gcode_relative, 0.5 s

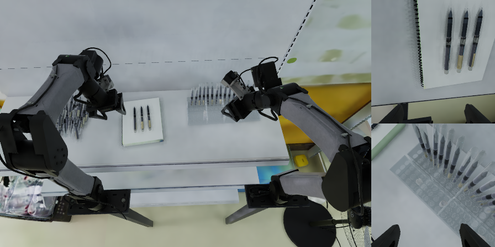R 290 -163 147, 38 47 -80, 70 -71 -9, 70. L 279 251 138, -4 -21 -98, 11 -97 20, 70. Camera -132 -4 831, 46 0 -89, -3 -100 -2

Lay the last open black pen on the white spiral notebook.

T1 G91 G1 X0.0 Y0.0 Z-0.3 A0.0 B0.0 C0.0 S70.2
T2 G91 G1 X0.0 Y0.0 Z0.0 A0.0 B0.0 C0.0 S70.3
